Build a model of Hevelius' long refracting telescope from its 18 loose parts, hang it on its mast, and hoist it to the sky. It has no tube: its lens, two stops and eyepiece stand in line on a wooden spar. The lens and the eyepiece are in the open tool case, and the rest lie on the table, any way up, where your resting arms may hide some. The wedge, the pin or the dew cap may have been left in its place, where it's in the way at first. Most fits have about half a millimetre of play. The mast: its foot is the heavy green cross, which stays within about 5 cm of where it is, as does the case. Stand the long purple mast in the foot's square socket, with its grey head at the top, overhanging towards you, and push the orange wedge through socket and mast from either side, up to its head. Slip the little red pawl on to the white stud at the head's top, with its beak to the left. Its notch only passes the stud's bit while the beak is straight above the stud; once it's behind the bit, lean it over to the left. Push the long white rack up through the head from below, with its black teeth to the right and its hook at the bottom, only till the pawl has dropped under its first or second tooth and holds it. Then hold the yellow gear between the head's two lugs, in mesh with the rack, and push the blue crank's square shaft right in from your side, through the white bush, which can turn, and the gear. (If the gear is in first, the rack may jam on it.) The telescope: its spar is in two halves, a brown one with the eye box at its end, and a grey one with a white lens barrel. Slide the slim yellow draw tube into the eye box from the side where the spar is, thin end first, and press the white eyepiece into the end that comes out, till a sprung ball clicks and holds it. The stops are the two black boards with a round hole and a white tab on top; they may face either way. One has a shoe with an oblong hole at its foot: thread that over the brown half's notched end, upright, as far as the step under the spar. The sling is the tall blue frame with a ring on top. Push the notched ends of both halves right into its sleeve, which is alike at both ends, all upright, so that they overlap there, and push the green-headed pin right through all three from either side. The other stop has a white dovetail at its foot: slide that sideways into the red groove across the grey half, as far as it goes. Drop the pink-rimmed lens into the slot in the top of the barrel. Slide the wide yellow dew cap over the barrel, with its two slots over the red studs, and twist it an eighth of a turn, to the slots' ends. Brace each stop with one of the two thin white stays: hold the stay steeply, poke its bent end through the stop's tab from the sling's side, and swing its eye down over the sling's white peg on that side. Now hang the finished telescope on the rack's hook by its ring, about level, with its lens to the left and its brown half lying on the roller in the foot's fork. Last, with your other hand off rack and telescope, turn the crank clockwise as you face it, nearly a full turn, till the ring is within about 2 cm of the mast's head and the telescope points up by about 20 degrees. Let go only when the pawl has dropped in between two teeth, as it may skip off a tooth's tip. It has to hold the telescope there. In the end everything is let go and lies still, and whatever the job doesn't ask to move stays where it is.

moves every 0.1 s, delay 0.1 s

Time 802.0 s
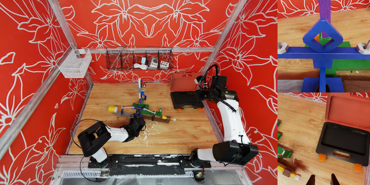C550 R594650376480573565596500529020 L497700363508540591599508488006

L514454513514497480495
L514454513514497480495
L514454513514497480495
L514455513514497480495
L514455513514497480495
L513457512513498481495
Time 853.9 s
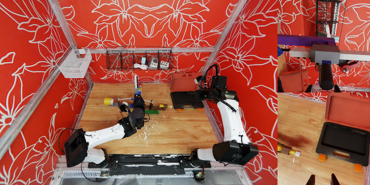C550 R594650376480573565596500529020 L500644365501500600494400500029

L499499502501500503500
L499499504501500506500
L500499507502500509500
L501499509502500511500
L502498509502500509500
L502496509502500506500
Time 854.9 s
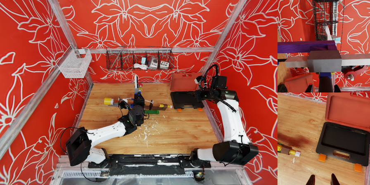C550 R594650376480573565596500529020 L499644370500499600505400499029

L502497503
L502497500
L502497500
L501497500
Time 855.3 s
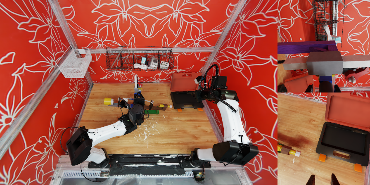C550 R594650376480573565596500529020 L500644371501499600505400499029

L501497500
L501498500
hold
hold
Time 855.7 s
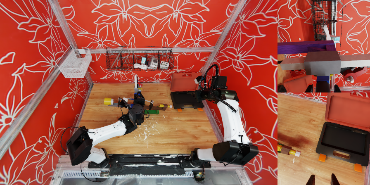C550 R594650376480573565596500529020 L500643371501498600506400498029

hold
L500500500500500500494
L500500500500500500494
L500500500500500500487
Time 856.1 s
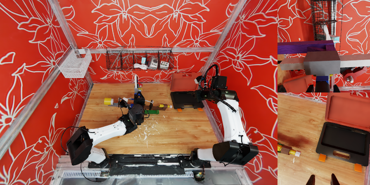C550 R594650376480573565596500529020 L500643371501498600506400498024

L500500500500500500487
L500500500500500500489
L500500500500500500491
L500500500500500500494
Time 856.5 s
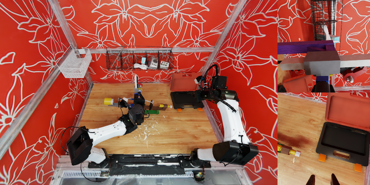C550 R594650376480573565596500529020 L500643371501498600506400498015

L500500500500500500495
L500500500500500500504
hold
hold
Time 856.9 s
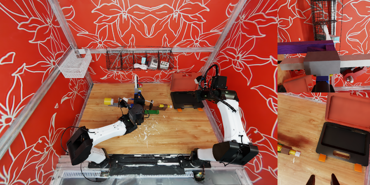C550 R594650376480573565596500529020 L500643371501498600506400498015

hold
L501500499500500508500
L502500498501500517500
L502500498501500524500
L502500498501499527500
L501500499501499529500
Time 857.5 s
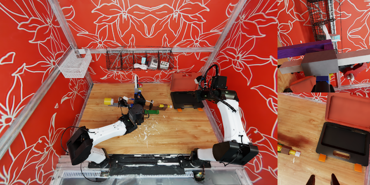C550 R594650376480573565596500529020 L500643371501498600523403498016

L501500499501499530500
L500500499501498531500
L500501499501499531500
L500501499501498532500
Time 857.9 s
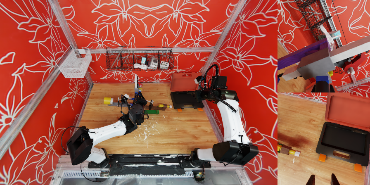C550 R594650376480573565596500529021 L500643371501498600549413497016

L499501499500498532500
L499501499500498532500
L499501499500498532500
L499501499500498533500
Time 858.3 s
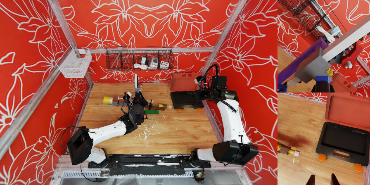C550 R594650376480573565596500529021 L500643371502498600572430497016

L499501499500498533500
L498501499500497533500
L499501499500497533500
L499501499500497533500
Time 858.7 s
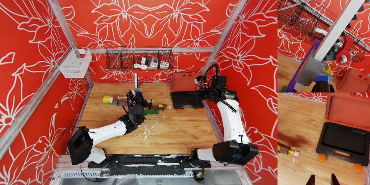C550 R594650376480573565596500529021 L500642371502498600589454497016

L499501499500498533500
L499501499500498533500
L498502499500498533500
L498501499500497532500
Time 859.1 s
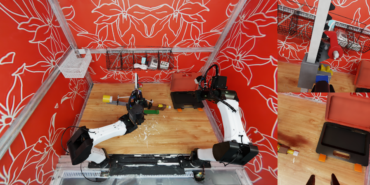C550 R594650376480573565596500529021 L501642371502498600598483497016

L498502499500497532500
L498502499500497532500
L498501499500497533500
L498501499500497532500
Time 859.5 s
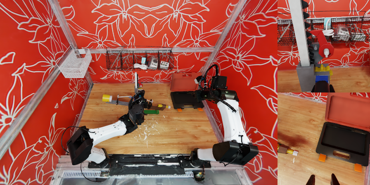C550 R594650376480573565596500529021 L501642371502498600599512498016

L498501499500497532500
L498501499501497532500
L498501499501497532500
L498501499501497532500
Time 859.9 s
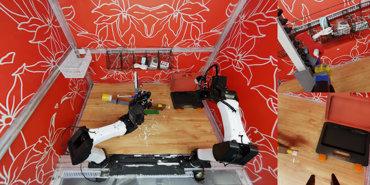C550 R594650376480573565596500529021 L501642371502498600591541499016

L498501499501497531500
L497501499501497531500
L497501499501497531500
L498500499501497531500
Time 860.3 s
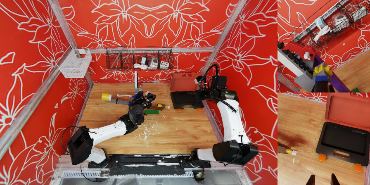C550 R594650376480573565596500529021 L501642371502498600575566500016

L498500498501497530500
L498500498501497530500
L497500499501497530500
L497500499501497530500
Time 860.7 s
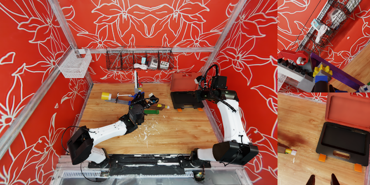C550 R594650376480573565596500529021 L501643371502498600552586500016

L497500499501497530500
L498500498501497530500
L498499498501497530500
L498499498501497530500
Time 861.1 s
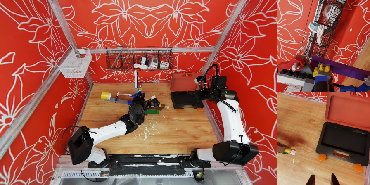C550 R594650376480573565596500529021 L502643371502498600524597501016

L497499499501497530500
L495499500501496530500
L494499501501496529500
L495499500501496529500
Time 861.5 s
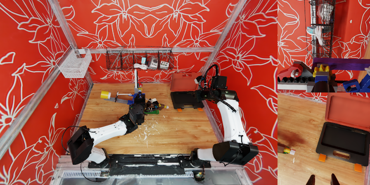C550 R594650376480573565596500529021 L502643371502498600495600502016

L496498499501497529500
L496498499502497529500
L496498499502497529500
L496498499501497521500
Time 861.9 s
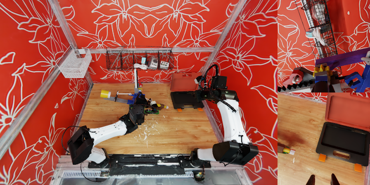C550 R594650376480573565596500529021 L502643371502498600466594502016

L496498499501498512500
L496497499501498506500
L496497499501498503500
L496497499501498502500
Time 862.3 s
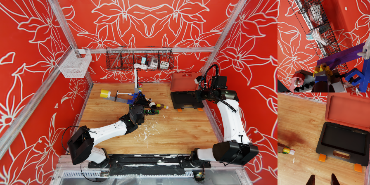C550 R594650376480573565596500529021 L502643371502498600457590502016

L496497499
L496497499
L496497499
L497498499
L497497499
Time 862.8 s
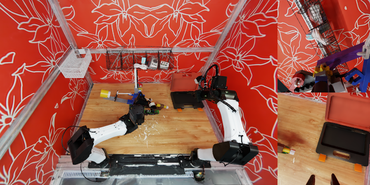C550 R594650376480573565596500529021 L501643371502498600456590502016

L497498499
L498498499
L498498499
L498498499
L498498499
L498498500
L498498500
L498498500
L498498500
L499498500
L499498500
L500498499500500492500
L501498498500501485500
L501498498500501478500
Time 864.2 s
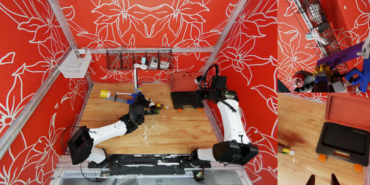C550 R594650376480573565596500529021 L501643371501499600457590502016

L501498499500501472500
L501498499500501469500
L501498499500501467500
L501498499500501474500
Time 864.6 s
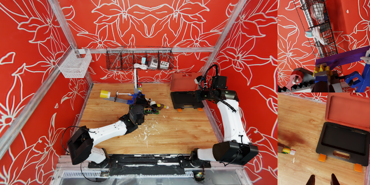C550 R594650376480573565596500529021 L501643371501499600476597502016

L501498499500501481500
L501499499500501487500
L501499499500501489500
L501499499500501491500
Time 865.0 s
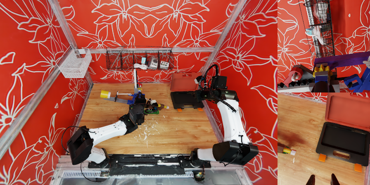C550 R594650376480573565596500529021 L501643371501499600485599501016

L501499499500501491500
L501499499500501493500
L501499499500501495500
L501499499500500497500
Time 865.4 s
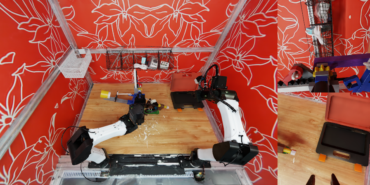C550 R594650376480573565596500529021 L501643371501499600491600501016

hold
hold
hold
L498500503
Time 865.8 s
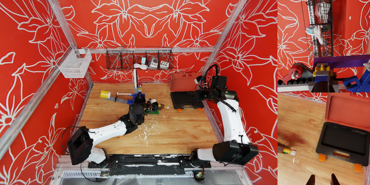C550 R594650376480573565596500529021 L501643371501499600492600501016

L497500505
L498500504
L499500504
L499500503
L499499503
L499500503
L499500504
L499500503
L500499503
L501500502
L502500501
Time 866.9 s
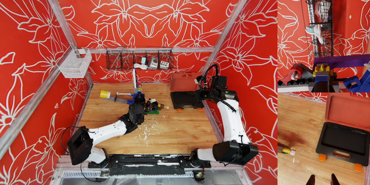C550 R594650376480573565596500529021 L501643371501499600492600501016

L502500501
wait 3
L501500501501500500515
L501500501501500500515
L502501500500500500510
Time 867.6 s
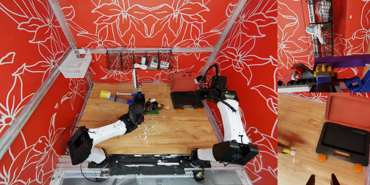C550 R594650376480573565596500529021 L500641372500497600494600503029

L504506498
L504506498
L504506499
L503506499
L502506500
L502505500
L502505499
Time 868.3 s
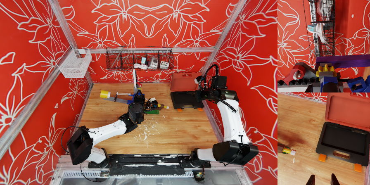C550 R594650376480573565596500529021 L500642372500498600494600502029

L501504499
L501503499
L501503499
L501503499
L500503500
L500503500
L500502500
hold
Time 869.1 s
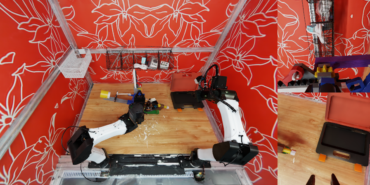C550 R594650376480573565596500529021 L500642372500498600493600502029

hold
hold
hold
L501501492
L502501484
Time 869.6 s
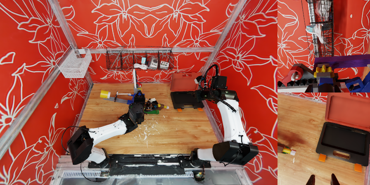C550 R594650376480573565596500529021 L500642372500498600493600501029

L501502473
L496501467
L490497464
L488494464501498498500
